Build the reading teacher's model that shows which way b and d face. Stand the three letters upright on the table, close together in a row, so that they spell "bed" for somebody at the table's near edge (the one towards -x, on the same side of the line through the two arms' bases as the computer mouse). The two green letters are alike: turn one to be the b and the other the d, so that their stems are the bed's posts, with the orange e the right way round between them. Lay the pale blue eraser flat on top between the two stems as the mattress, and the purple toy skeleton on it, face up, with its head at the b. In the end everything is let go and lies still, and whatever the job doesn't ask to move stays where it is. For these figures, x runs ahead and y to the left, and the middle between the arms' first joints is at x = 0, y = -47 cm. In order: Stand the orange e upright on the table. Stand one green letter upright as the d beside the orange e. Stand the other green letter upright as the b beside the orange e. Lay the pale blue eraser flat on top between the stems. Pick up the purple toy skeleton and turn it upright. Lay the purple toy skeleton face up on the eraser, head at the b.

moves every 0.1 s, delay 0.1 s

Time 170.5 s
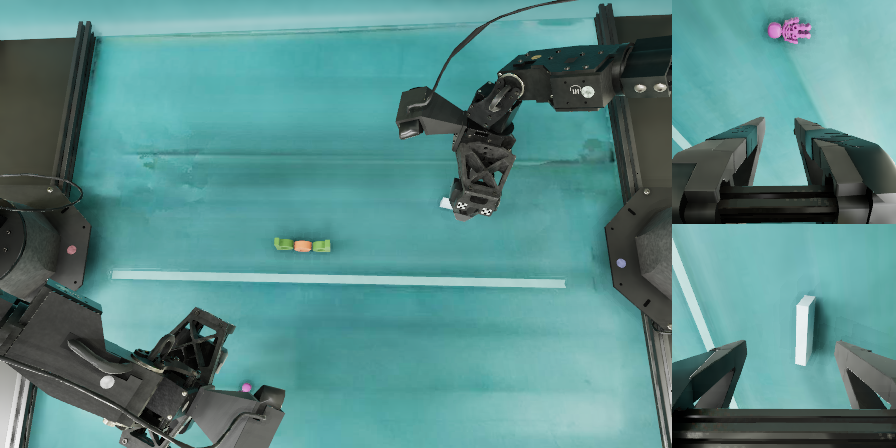C574 R548666305490594467523535591055 L462658246499600500455500411017

R504509490
R503506490
R503504490
R501503490499500499500
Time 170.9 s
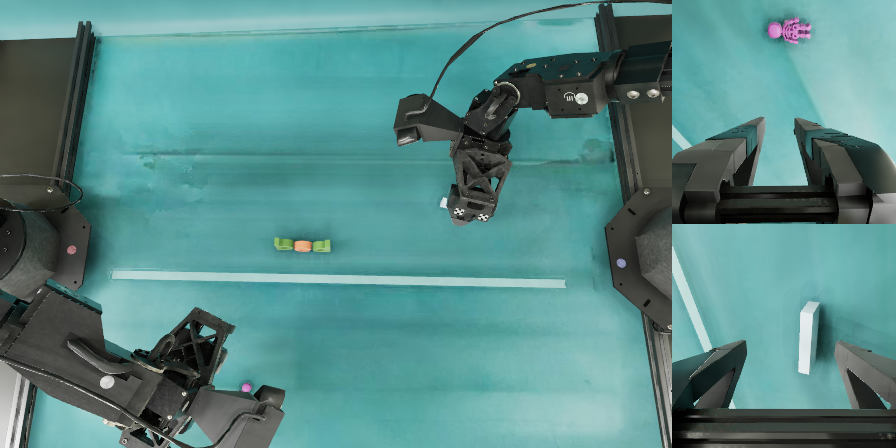C574 R547668304490594467522535591055 L462658246499600500455500411017

R502503492
R503504493
R504504494
R504504494
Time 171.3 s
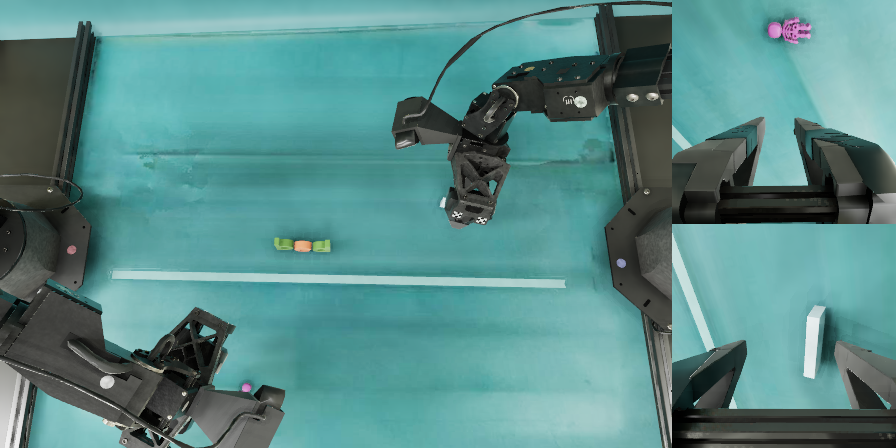C574 R546668303489594467522535591055 L462658246499600500455500411017

R505503494
R505503494
R504502495
R502501497
